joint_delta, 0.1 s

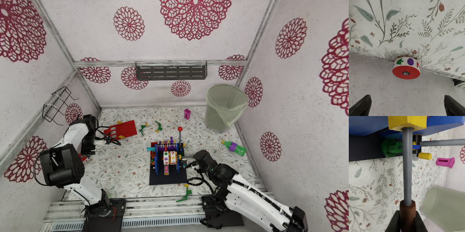R joints 42 43 31 -38 22 -58, 210 -196 147, 71 13 -69, 70 -1 71, 17. L joints 14 101 76 -63 -25 88, 298 455 123, -5 42 -90, -96 -27 -7, 90. Camera -116 -46 884, 65 -3 -76, -4 -100 0

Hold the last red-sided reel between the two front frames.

R500505504496492499498 L525548525497454519501
